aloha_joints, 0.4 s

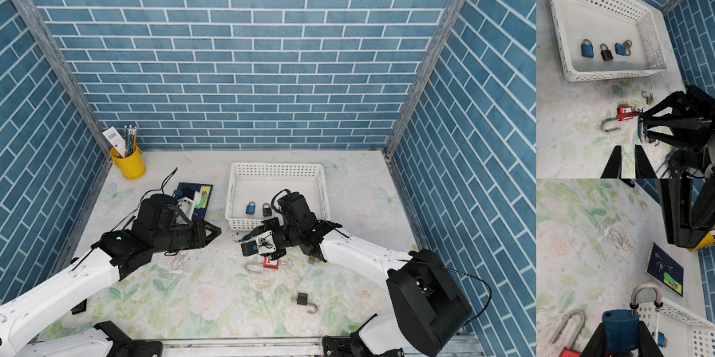R joints 34 82 46 -8 -34 -71, 252 -15 143, 16 80 -58, 81 23 54, 30. L joints -34 65 45 -19 18 -39, 253 73 197, 46 -66 -59, -24 -73 63, 13. Camera -130 -51 868, 64 -2 -77, -1 -100 1
[-0.589, 1.126, 0.792, -0.337, 0.306, -0.681, 0.14, 0.596, 1.431, 0.800, -0.137, -0.602, -1.238, 0.33]

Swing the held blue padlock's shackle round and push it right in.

[-0.593, 1.136, 0.785, -0.317, 0.286, -0.702, 0.14, 0.589, 1.429, 0.808, -0.092, -0.652, -1.257, 0.00]
